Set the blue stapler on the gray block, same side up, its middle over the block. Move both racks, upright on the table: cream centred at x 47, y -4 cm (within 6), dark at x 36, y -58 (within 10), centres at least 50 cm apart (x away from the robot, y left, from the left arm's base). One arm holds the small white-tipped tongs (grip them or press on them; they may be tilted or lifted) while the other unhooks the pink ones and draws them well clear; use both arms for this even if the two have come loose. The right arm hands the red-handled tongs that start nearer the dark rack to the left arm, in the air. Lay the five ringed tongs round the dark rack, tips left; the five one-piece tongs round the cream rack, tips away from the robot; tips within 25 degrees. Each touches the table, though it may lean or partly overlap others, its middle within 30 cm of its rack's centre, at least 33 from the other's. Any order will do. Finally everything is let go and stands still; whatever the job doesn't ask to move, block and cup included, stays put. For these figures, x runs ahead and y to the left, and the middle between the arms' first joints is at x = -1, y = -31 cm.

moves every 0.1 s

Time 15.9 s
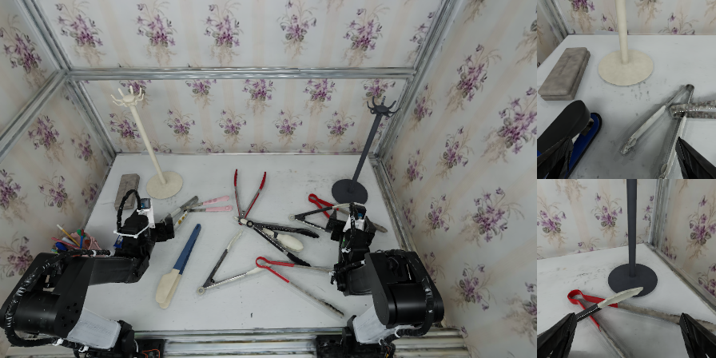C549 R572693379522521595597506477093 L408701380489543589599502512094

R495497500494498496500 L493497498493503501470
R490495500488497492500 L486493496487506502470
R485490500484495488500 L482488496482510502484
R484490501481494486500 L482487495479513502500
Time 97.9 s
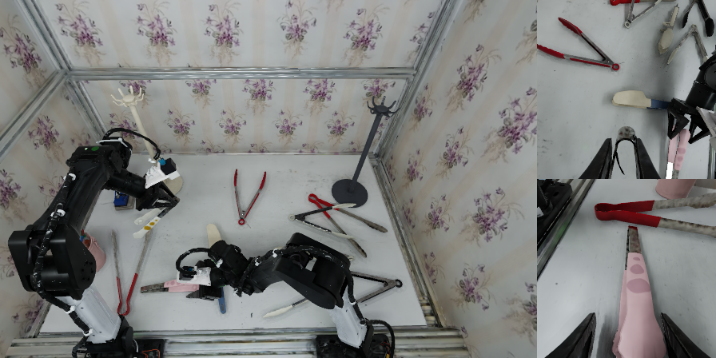C549 R443715330418556494487491599057 L435666372569572509531482407021

R508463500
R515455504501500499485
R522456507500500496485
R521470508499500495491
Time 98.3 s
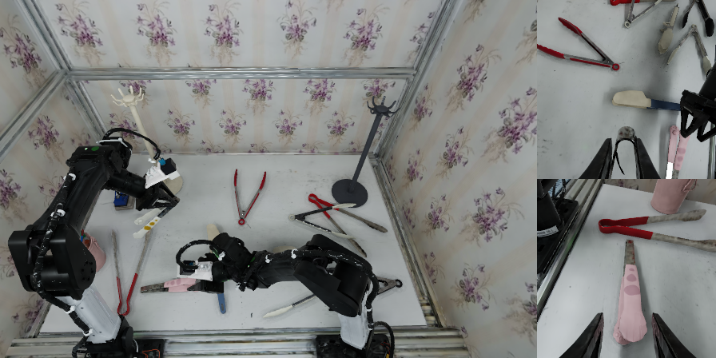C549 R447704330418557496487489599042 L435666372569572509531482407021

R528481514500501491500 L506504496503504503490
R533489516501501488500 L511509492505508506490
R538491519501501486500 L514512490507511508490
R541489522502501486500 L515512489509513510490
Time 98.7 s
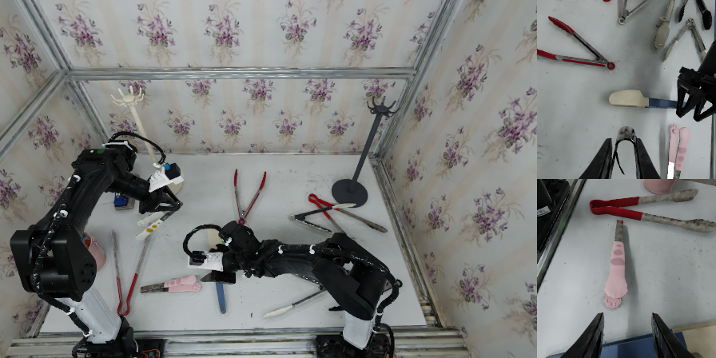C549 R456702336425566498489489599042 L438669370568574505525484405021

R542488522503501485500 L514512490511514511490
R544491521503501484500 L513513490512514511490
R533492513502501488500 L508510494509510509490
R534493513502501487500 L507510495509510509490
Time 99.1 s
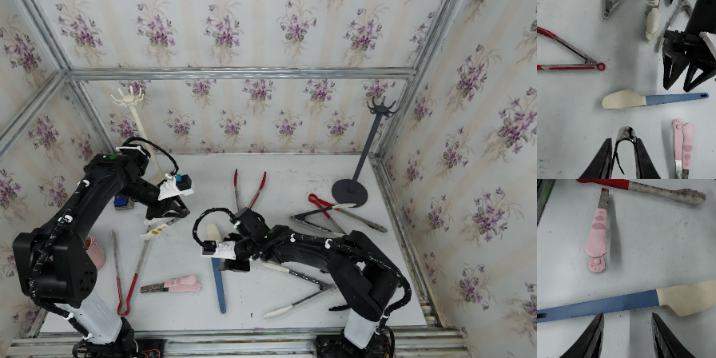C549 R467702343434575502489488599042 L442672366563577503514492401021

R537492515503501487500 L508510495510510510490
R542490522504502485500 L512513491510513511490
R533488516503502489500 L509509494509510509490
R533488514503501489500 L507509495509510509490
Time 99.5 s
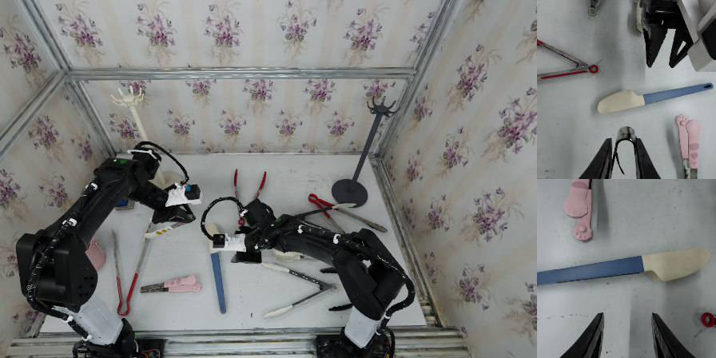C549 R477702350444583506490486598042 L446675364559581501503498400021

R537489514503501487500 L507511495509511510490
R544488520504502486500 L511513492509513511490
R534487515503502489500 L509509494508510509490
R535489513503501489500 L507509495508510508490
